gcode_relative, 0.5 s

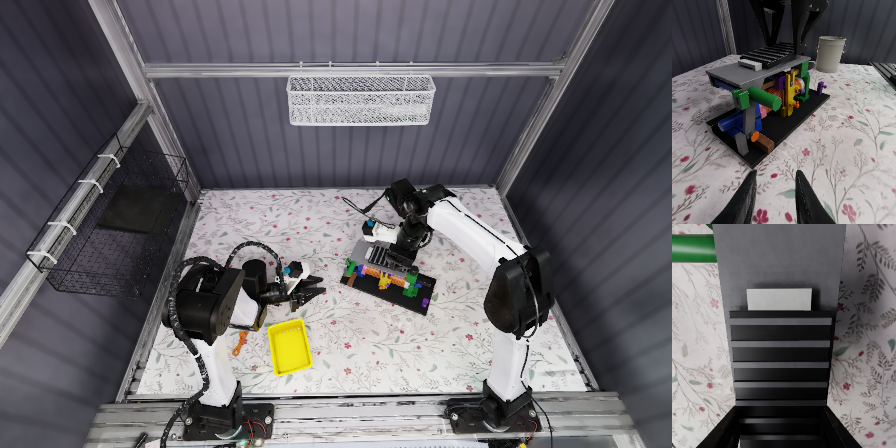R 352 -113 138, 5 14 -99, 91 -41 -1, 58. L 307 97 81, 25 -96 -15, -97 -25 0, 29. Camera -123 62 872, 63 -1 -78, -2 -100 0

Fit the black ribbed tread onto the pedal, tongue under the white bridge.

T1 G91 G1 X-3.5 Y-3.0 Z-11.5 A3.2 B-0.4 C0.3 S16.4
T2 G91 G1 X0.0 Y0.0 Z0.0 A0.0 B0.0 C0.0 S29.8
